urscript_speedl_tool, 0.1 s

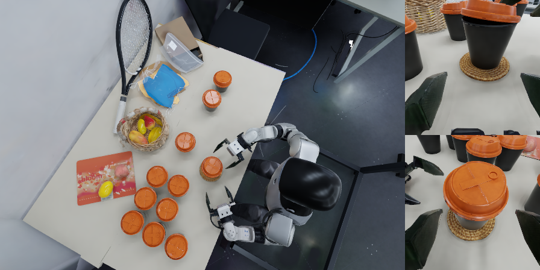R 84 852 124, -74 40 -53, -59 -2 81, 81. L 64 899 -7, -32 17 93, 95 0 32, 81. Camera 955, 0 96 27, 100 0 0

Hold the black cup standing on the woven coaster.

speedl(in_tool([0.044, 0.003, -0.009, 0.15, -0.17, -0.09]), a=5) # right
rq_move(0) # right
speedl(in_tool([0.001, 0.002, 0.005, -0.03, -0.02, 0.01]), a=5) # left
rq_move(0) # left
